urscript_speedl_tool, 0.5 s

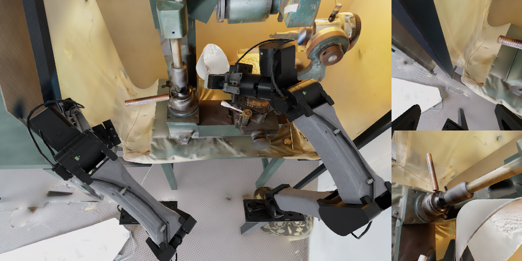R 51 437 437, -71 42 57, 11 -73 67, 6. L -300 500 289, -34 72 61, 87 0 49, 92. Camera 823, -2 85 53, 100 2 0

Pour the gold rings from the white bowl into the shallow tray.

speedl(in_tool([-0.055, 0.049, -0.057, -0.27, 0.01, 0.27]), a=5) # right
rq_move(242) # right
speedl(in_tool([0.000, 0.000, 0.000, 0.00, 0.00, 0.00]), a=5) # left
rq_move(0) # left
